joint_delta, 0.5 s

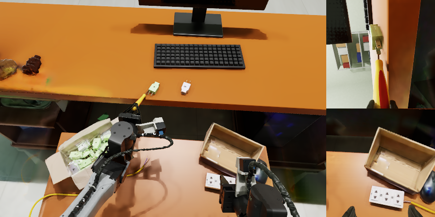R joints 2 70 60 -34 0 0, 357 -215 230, 73 3 -68, 4 -100 0, 57. L joints -17 117 80 22 -12 88, 585 85 197, 96 -8 -27, -26 4 -96, 17. Camera 250 -20 850, 46 1 -89, 4 -100 1

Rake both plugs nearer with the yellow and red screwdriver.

R500500500500500500501 L525286494217590339483
